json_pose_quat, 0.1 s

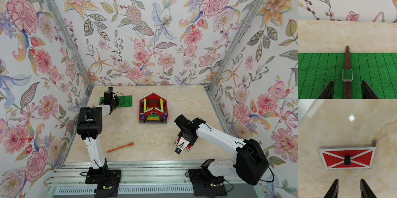R 190 -204 72, 12 -10 -99, 66 75 1, 31. L 553 323 72, 83 6 -56, 7 -100 0, 38. Camera -130 47 872, 65 -2 -76, -1 -100 1
{"right": {"position": [0.190, -0.204, 0.072], "rotation": [0.075, 0.349, 0.934, -0.025], "gripper": 0.031}, "left": {"position": [0.553, 0.323, 0.072], "rotation": [0.016, -0.882, -0.031, -0.469], "gripper": 0.038}}

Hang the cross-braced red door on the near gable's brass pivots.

{"right": {"position": [0.188, -0.206, 0.074], "rotation": [0.071, 0.333, 0.940, -0.023]}, "left": {"rotation": [0.016, -0.882, -0.032, -0.469], "gripper": 0.039}}
